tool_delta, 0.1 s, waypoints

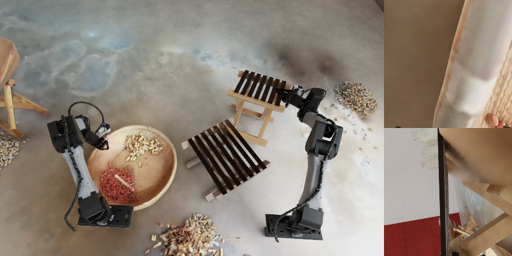R 473 846 736, -70 9 71, -3 99 -16, 5. L -526 1113 531, 16 99 4, 87 -12 -48, 75. Camera 1202, 1 86 51, 100 -1 0

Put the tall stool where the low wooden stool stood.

R491466500505497493495 L500500500499501500501
